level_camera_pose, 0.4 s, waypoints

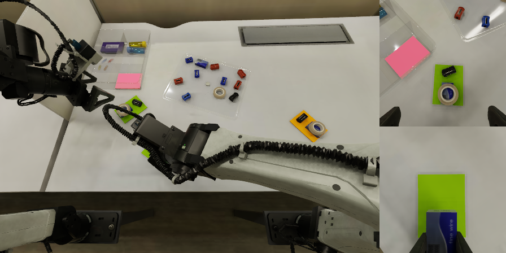R -89 475 138, -38 89 27, 59 1 81, 28. L -271 391 308, 46 77 45, 70 0 -71, 93. Camera 541, -2 91 42, 100 3 0
R478619284462589527559501581028 L432598327546577545570500429093

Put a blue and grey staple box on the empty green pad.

R477623285463589528559499580017 L432598327545577545570500429094
